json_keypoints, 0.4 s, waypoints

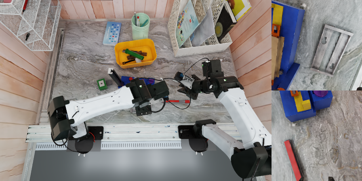R 209 -203 119, 22 49 -84, 92 -40 0, 26. L 139 -7 130, 14 -6 -99, -98 -14 -13, 81. Camera -18 20 808, 30 1 -95, -1 -100 -1
{"right": {"points": [183.0, -262.3, 219.9, 188.4, -194.1, 118.7, 230.3, -212.5, 118.9]}, "left": {"points": [122.0, -0.2, 248.9, 88.9, -14.1, 123.6, 188.5, -0.3, 136.8]}}

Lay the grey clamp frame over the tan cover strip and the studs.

{"right": {"points": [179.2, -261.1, 225.0, 184.7, -189.6, 126.1, 227.0, -207.5, 126.1]}, "left": {"points": [127.6, -11.5, 186.9, 76.2, -2.8, 66.9, 179.5, -19.1, 67.0]}}
